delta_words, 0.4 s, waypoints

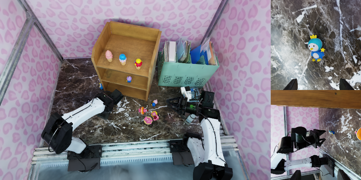R 175 735 314, -90 26 35, 27 96 0, 48. L -203 883 323, -29 94 20, 34 -9 94, 55. Camera 972, -1 88 47, 100 1 0

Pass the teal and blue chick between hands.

R open 1 L left 11 down 45 away 16 tipaway 1 cw 1 close 5
